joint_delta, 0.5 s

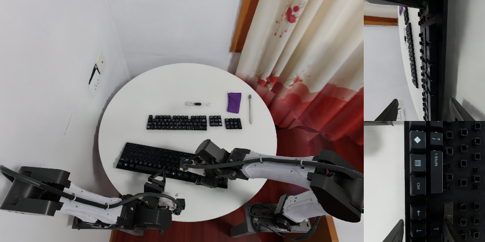R joints 59 87 43 -23 -9 -19, 142 -21 46, 6 42 -90, 98 -17 -1, 45. L joints -96 69 11 -1 -62 31, 129 113 68, 85 -33 -40, -39 10 -91, 61. Camera -105 40 871, 51 1 -86, 1 -100 0

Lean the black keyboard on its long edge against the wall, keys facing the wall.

R445516558435398487494 L500500500500500500499
